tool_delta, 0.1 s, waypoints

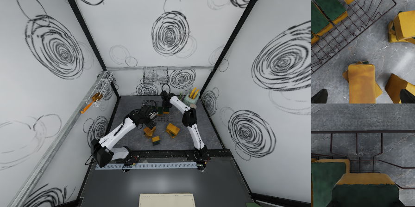R 122 787 612, 3 94 33, 99 1 -13, 53. L -38 679 358, 36 87 34, 67 2 -74, 91. Camera 889, 0 77 64, 100 0 0

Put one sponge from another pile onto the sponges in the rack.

R501501496500501500466 L466497520503482495501
